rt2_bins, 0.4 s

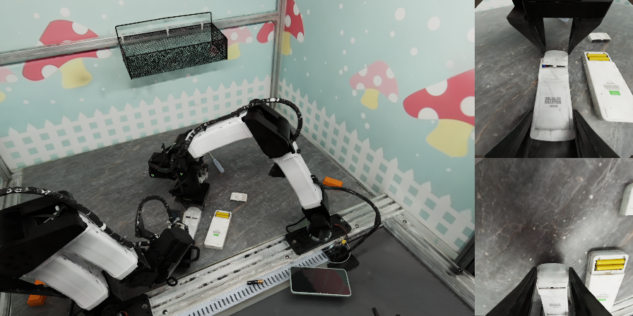R 239 2 35, 9 -9 -99, -65 -76 1, 45. L 141 78 13, 69 -46 -56, -57 -82 -2, 52. Camera -416 156 759, 71 -33 -63, -43 -90 -1

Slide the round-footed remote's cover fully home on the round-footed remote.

0 130 131 128 125 129 153 162 128 128 128 128 128 128 222
